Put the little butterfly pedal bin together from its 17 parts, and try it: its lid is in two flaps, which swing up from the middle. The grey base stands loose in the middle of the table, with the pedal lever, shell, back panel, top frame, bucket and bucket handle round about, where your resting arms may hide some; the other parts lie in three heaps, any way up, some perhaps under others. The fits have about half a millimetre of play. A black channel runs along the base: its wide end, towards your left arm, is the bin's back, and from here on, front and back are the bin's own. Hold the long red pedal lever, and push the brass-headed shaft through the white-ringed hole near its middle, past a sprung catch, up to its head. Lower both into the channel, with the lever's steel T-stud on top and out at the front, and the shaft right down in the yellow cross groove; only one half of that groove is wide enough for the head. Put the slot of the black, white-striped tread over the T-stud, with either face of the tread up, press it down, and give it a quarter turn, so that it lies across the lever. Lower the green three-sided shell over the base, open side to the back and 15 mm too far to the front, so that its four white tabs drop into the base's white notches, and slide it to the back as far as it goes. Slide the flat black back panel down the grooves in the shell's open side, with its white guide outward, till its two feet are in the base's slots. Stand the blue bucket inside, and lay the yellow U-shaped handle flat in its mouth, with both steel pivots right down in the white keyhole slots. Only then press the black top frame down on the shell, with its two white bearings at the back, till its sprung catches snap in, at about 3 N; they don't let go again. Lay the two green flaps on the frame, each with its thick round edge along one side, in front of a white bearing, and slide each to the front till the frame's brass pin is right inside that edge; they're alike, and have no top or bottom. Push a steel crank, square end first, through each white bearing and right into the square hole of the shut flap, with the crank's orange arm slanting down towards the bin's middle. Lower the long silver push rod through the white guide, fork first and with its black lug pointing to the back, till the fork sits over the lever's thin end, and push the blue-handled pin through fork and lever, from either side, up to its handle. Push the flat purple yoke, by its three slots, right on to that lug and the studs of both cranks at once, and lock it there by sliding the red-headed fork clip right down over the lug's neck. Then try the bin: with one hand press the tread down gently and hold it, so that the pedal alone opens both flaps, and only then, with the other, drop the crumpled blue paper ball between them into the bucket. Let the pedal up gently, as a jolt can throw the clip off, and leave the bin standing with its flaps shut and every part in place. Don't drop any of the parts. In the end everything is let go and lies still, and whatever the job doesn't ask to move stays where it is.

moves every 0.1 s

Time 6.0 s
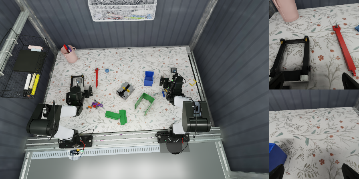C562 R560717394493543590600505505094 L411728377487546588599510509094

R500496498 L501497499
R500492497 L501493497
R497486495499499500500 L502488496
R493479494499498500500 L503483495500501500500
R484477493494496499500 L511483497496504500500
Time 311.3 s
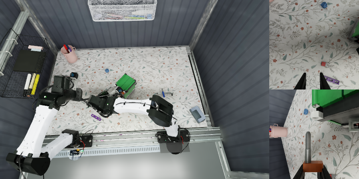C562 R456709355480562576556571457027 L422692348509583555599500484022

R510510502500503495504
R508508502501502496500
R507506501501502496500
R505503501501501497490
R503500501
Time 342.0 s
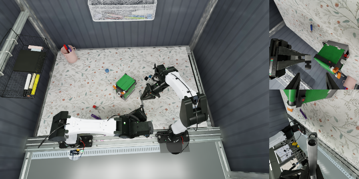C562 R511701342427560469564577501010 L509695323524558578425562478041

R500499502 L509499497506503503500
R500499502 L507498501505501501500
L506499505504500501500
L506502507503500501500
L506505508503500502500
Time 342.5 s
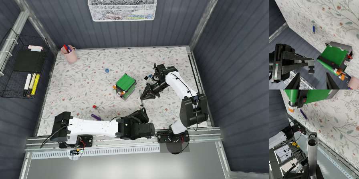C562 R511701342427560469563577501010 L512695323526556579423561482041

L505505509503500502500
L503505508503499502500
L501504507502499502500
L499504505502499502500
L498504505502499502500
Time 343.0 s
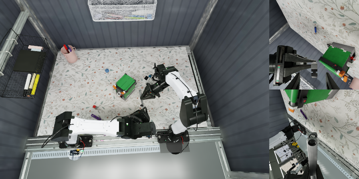C562 R511701342427560469563577501010 L513695324527555579423562483041

L498504505502499503500
L497505505502499503500
L497505504502498503500
L497504503
L498503501
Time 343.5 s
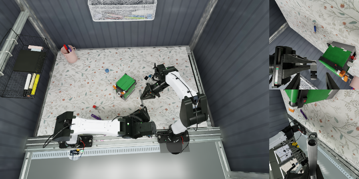C562 R511701342427560469563577501010 L513696325525554580422561483041

L498501500
L498500500
hold
hold
hold
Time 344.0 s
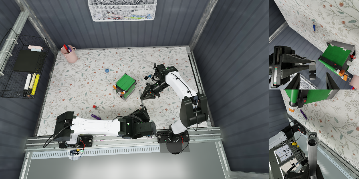C562 R511701342427560469563577501010 L513697325524554580422560483041

hold
hold
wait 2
L502501503499501499500
L503502507499501498500
L504504511499501497500
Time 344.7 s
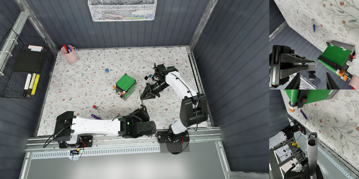C562 R511701342427560469563577501010 L512697326524554581422561482041

L505505512498502496500
L506503507498502497500
L508501504498503497500
L508500503498503497500
L508503504498503497500
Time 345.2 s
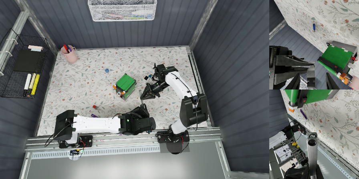C562 R511701342427560469563577501010 L513698330524554581424562482041

L507504504498503498500
L507505503499503499500
L507506503499503499500
L507506502498503499500
L505505501498503500500
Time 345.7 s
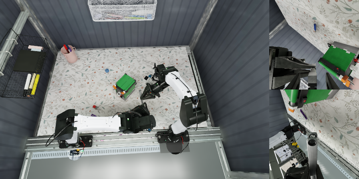C562 R511701342427560469563577501010 L513699332525553581424563482041

L505504499498503500500
L505503498498503499500
L505503498498503499500
L505503498499502499500
L503502499
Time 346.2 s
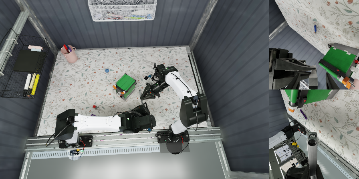C562 R511701342427560469563577501010 L514700332526554580424563482041

L502502499
L501502500
hold
hold
hold
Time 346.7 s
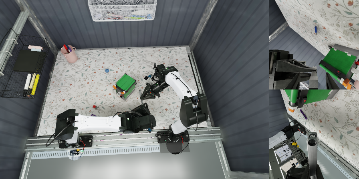C562 R511701342427560469563577501010 L515700332527554580424563483041

hold
L499500500500500500466
L499500500500500500466
L499500500500500500483
hold
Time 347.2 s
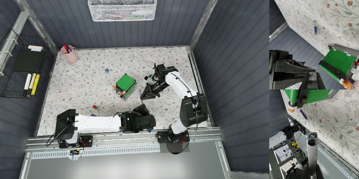C562 R511701342427561469563577501010 L515700332527554580424563483012

hold
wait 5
R500500500500500500514
R500500500500500500514
R500500500500500500510
L500497500
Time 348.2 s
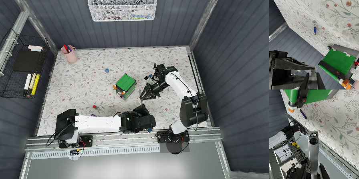C562 R511701342427561469563577501023 L514701332527554579424562483012

L501497500
L500497501
R506496503 L500497501
R512491505 L500497501
R518487507501500499500 L501497500
R523486505502499498500 L501497500
R521491499507496493500 L501497500
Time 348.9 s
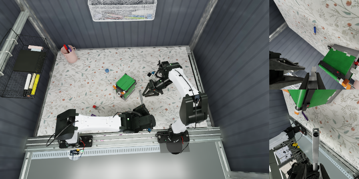C562 R516696346426561472563577503023 L514701332527554580424562483012

R518498495510494489500 L501497500
R517502494514493485500 L501497500
R517501496519494483500 L501497500
R518499499522494482500 L501497500
R518499504523496482500 L501497500
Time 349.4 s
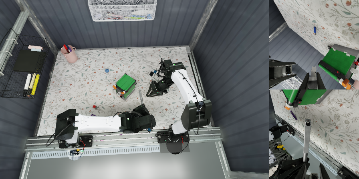C562 R522696344439576479574565519023 L514701332527554580424562483012

R519500508523498482500 L501498500
R519501512523499482500
R519501514524501483500
R520502516524502483500
R520503517524504483500 L496492504497497496490
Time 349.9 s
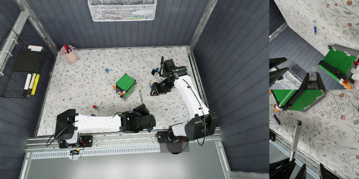C562 R528694347454589501583543537023 L514700332527554580424563483012

R520503519524505484500 L491485508493494492490
R520502521525507485500 L484476512489490487490
R521500524526508486500 L478470513487487484490
R521497525526509487500 L475469511485486482490
R520494527527510488500 L473472509484485482490
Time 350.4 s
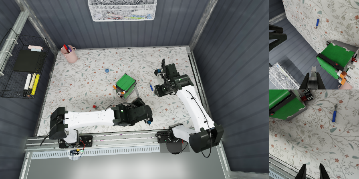C562 R534695351469591527589518541023 L508690337526558577439571466012

R519491527526511489500 L471477507484485483490
R518489526525511490500 L470479505483485484490
R513490522519509494500 L469480503483485484490
R508493517514507496500 L468480502483484483490
R505495514509505498500 L467480500483484483490
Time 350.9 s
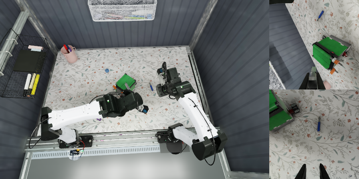C562 R539693356479586546593503538023 L498680341524565572461575446012

R503497511507504499500 L466481498483484483490
R502497509506503500500 L467484497483484484490
R502497509506503500500 L468487496483483484490
R501497507505503500500 L472493497483483484490
R500496505504502501500 L476498498483483484490
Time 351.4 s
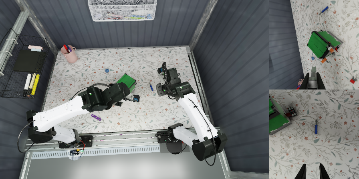C562 R539692358481584550594500535023 L484671342524571566494569428012

R500497503 L482505501484483484490
L488509504484483483490
L494514506484483483490
L497518508484483483490
L499523509484483483490
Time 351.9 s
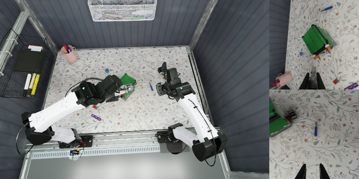C562 R539692359480583552594500535023 L478673345524577559524555420012

L502524511484483482490
L503522512485483481490
L505521513486483480490
L505521514486483480490
L505520514486482480490
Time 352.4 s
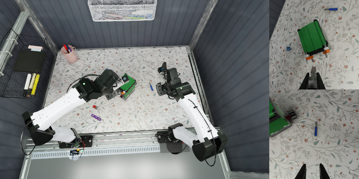C562 R539692359480583552594500535023 L475680351526581553552535422012

L504519514487482480490
L504520514487482481490
L503521514487483481504
L503519513488485482500
L505516510490488485490
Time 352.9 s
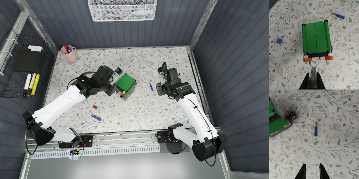C562 R539692359480583552594500535023 L472686357530582549574513434012

L508515507492493489490
L510514505495496492490
L510517505496498494504
L509520505496498496490
L508520505496498497500
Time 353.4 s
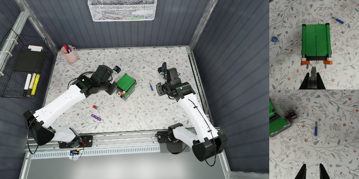C562 R539692359481583552594500535023 L473687359534581548578505438012

L508520506496498497504
L507518505496499497490
L506515503497499498500
L505513502497500498490
L505512501497500499504
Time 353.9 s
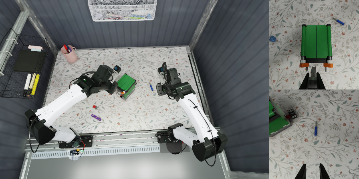C562 R539692358481583552594500535023 L474689360534581548579503439012

L505513501
L505513501497500499490
L504512500
L502507500
hold
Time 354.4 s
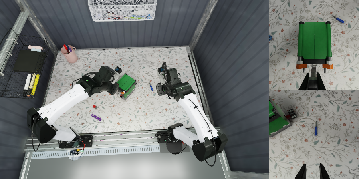C562 R539692358481583552594500535023 L475693360535582546579500439012

L501498501501500499504
hold
L500500500500500500490
hold
hold
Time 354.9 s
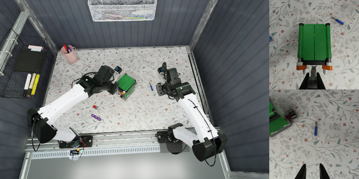C562 R539692358481583552594500535023 L475692360535581546579500439012

R492504499503497501500
R484507498506494502500
R472511497511489504500 L499500499500500501504
R463508499516486507500
R459506499520485509500 L499500499500500501490
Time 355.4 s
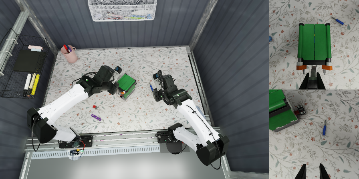C562 R532700353472580553589500546023 L475692360535581546579500439012

R457503499521484511500
R457501497522484513500
R457499495522484514500
R458497491522484516500
R460494489521485517500
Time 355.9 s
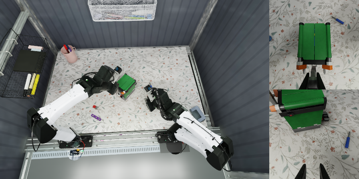C562 R518709345450565557575501566023 L475692360535582546579500439012

R471488495517490514500
R474486495515491514500
R477486495514492513500
R478491491512491512500
R482490492511493511500
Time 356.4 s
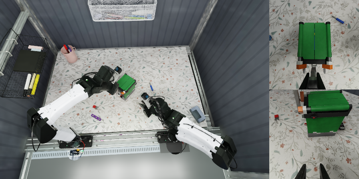C562 R510712340435552556566501575023 L475692360535582546579500439012

R485487495510494510500
R487486495509495510500
R489487496508496509500
R489489496507496508500
R490490496506496507500
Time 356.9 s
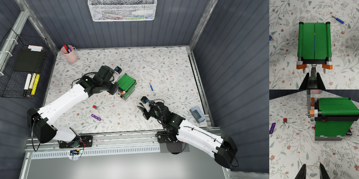C562 R507712336428544554561501579023 L475692360535582546579500439012

R490489496506496507500
R491490495506496507500
R492490497505497506500
R494489500505498505500
R495488502504499505500
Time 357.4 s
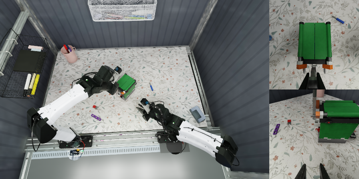C562 R506712335425540553558501581023 L475692360535582546579500439012

R496489502504500504500
R496490501503500504500
R497491502503500503500
R497492502503500503500
R499494502
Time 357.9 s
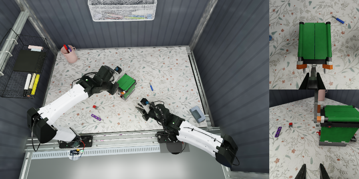C562 R505710335423536553557501582023 L475692360535582546579500439012

R499497501
R500499501
hold
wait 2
L502502500501501499490
L504505500
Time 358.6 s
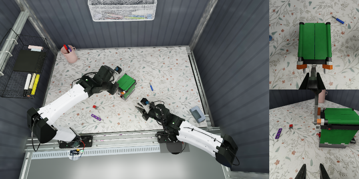C562 R505709335423535553557500582023 L475692360535582546579500439012

L504506500
L505510500501501498490
L505514500
L504514499
L504509499
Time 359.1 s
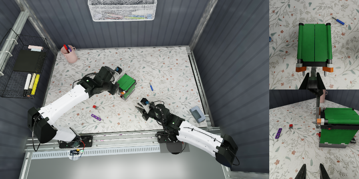C562 R505709335423535553557500582023 L476694361536581547579500439012

L504507499
L503508498
L502508497
L502509497
L502507497
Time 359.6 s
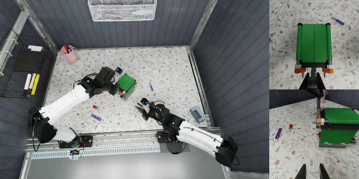C562 R505709335423535553557500582023 L476695361536580547579500439012

L501503499
hold
hold
hold
hold
L500503499501500500490
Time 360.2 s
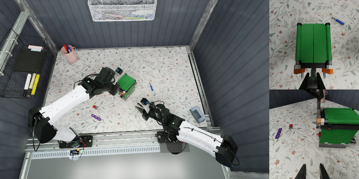C562 R505709335423535553557500582023 L477696361536580547579500439012

L500504500
L500503500
hold
hold
L500498500
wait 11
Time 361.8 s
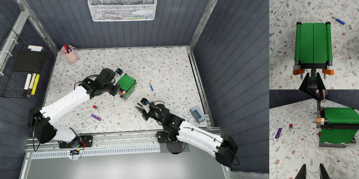C562 R505709335423536553557500582023 L477697361536580548579500439012

hold
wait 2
L499504501500500500509
L498508501
L498511501
L498512502
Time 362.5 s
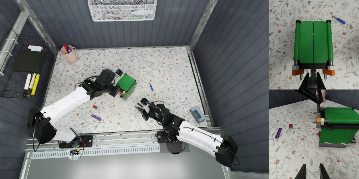C562 R505709335423536553557500582023 L476699361537580548579501439012

L499511502
L499512502
L499512502
L499513502
L499509502
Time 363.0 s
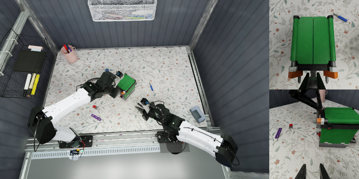C562 R505709335423536553557500582023 L476703360537580548579501439012

L499508502
L499509502
L499510502
L499511502
L499511502
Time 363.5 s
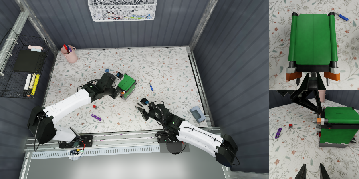C562 R505709335423536553557500582023 L476705360537579549579501439012

L499511502
L499509502
L499507502
L499506502
L499506502
L499505502
L499505502
L500505501
L500505501
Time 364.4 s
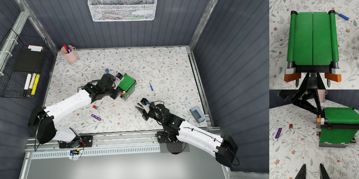C562 R505709335423536553557500582023 L476707360537579549579501439012

L500505501
L500504501
L500502500
hold
hold
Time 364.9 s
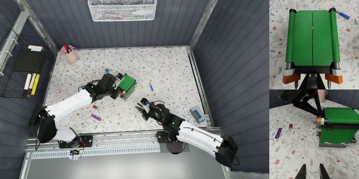C562 R505709335423536553557500582023 L477708361537580548579501438012

L499500500499500500515
L499501500499500500515
L499501500499499500509
hold
hold
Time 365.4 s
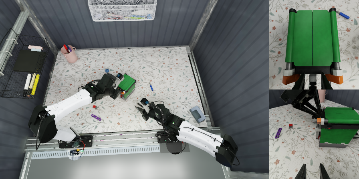C562 R505709335423536553557500582023 L476708361537580548579500438026

hold
R502501505498502498510 L498492496500500500500
R503501509496504496510 L497485493
R505501516493507492505 L494478490501501500500
R507501522491509490500 L491471488503501498500
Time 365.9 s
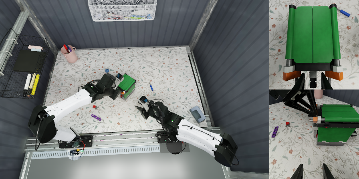C562 R505709338427542554560500580032 L475707359536581547579500438026

R511504526488511487500 L485469484507500494500
R514509528486512485500 L480473480510500491500
R516512528484512485500 L473486472513501489500
R518514527483513485500 L472495470515501487500
R520515525482513485500 L474500472518502484500
